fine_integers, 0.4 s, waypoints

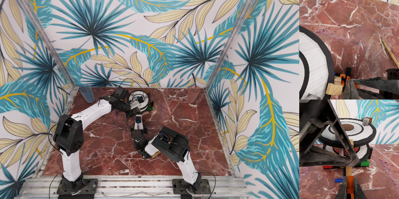R 364 -15 116, 100 0 -9, 0 -100 3, 12. L 382 -12 157, 10 -71 -70, -97 -24 10, 0. Camera -110 -60 911, 63 -2 -78, 0 -100 2
36421,-1467,11619,23032,318,21058,1158,38248,-1189,15696,19788,-14882,7426,0

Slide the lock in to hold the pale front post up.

37315,-1235,11574,23488,697,21320,0,38241,-1213,15715,19766,-14880,7433,0
